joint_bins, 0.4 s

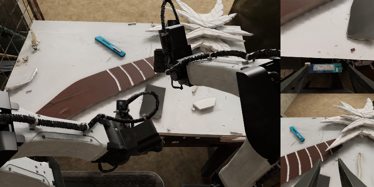R joints 24 94 51 0 14 14, 410 -81 97, 74 6 -66, 7 -100 -2, 41. L joints -66 79 29 -25 -29 -64, 168 47 7, 53 0 -85, 3 -100 2, 94. Camera -117 4 692, 54 0 -84, 2 -100 2

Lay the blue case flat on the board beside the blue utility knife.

124 113 119 107 149 157 114 128 128 128 128 128 128 254
